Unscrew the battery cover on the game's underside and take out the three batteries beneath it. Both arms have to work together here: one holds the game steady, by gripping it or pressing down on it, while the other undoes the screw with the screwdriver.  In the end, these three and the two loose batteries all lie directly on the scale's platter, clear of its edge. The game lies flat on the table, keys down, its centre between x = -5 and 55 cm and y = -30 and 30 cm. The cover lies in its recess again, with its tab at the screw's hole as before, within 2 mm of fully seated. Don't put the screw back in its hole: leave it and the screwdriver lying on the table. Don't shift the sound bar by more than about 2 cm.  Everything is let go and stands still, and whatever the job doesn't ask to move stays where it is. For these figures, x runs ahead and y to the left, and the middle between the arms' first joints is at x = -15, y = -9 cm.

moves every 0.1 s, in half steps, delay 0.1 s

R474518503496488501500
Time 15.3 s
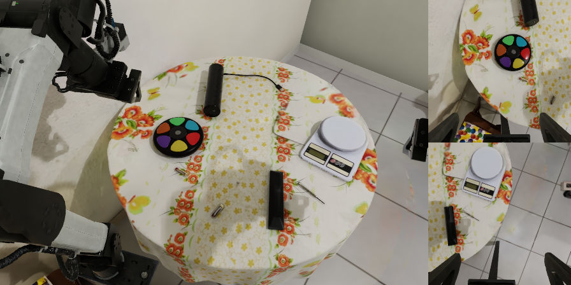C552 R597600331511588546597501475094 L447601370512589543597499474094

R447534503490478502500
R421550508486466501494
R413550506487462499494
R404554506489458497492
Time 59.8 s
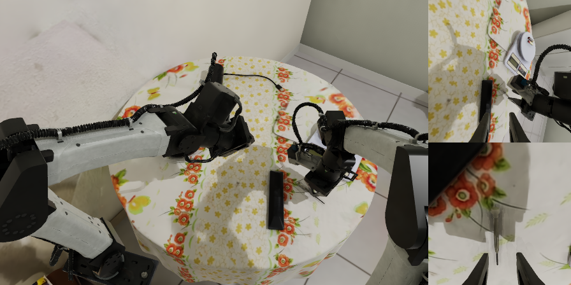C552 R569670351500600503572498570032 L520632364563566542574433495023

R495536489495500503500
R496534491
R496532491
R498528490
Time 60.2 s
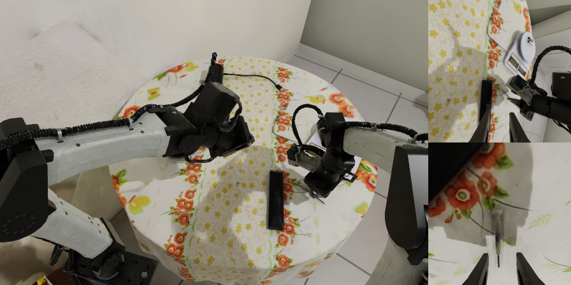C552 R568672350500600502572498570032 L520632364563566542574433495023

R499518494
R500506500
hold
hold
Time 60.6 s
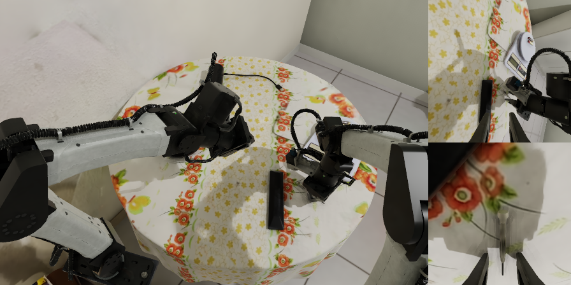C552 R568674349499600500572500570032 L520632364563566542574433495023

hold
R500500500
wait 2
R500500500500500500468
R500500500500500500468
R502500500500500500488
hold
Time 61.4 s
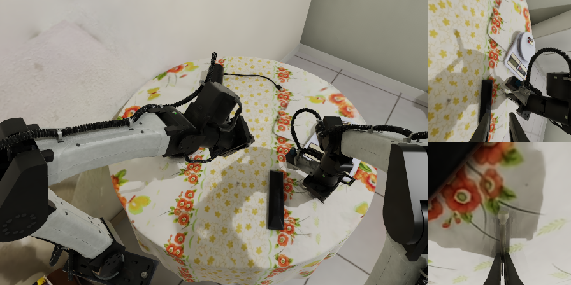C552 R568674349499600501572500570004 L520632364563566542574433495023

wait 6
R500482498 L491506504509506510500
R500464498 L479514507518510522500
R500440498 L470518512524516531507
R500414500 L461526516528516538507
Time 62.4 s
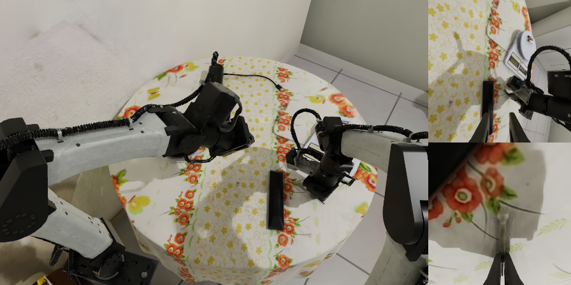C552 R568674349499600500572501570005 L519632364562566542576436489024

R504402517516500492496 L451532519530518546509
R509398529532502481496 L443536521532520552506
R513396542556506469496 L436542523534522560509
R514400554572510459496 L430546524535526565506
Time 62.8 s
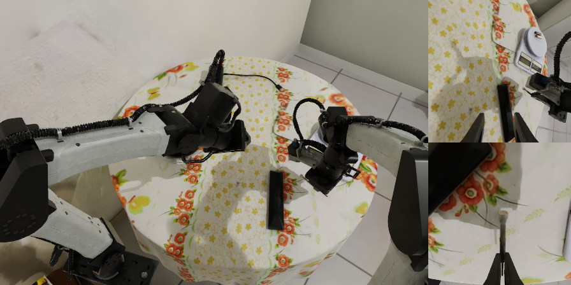C552 R568665351501600506571495570005 L515634366555569546583453471036

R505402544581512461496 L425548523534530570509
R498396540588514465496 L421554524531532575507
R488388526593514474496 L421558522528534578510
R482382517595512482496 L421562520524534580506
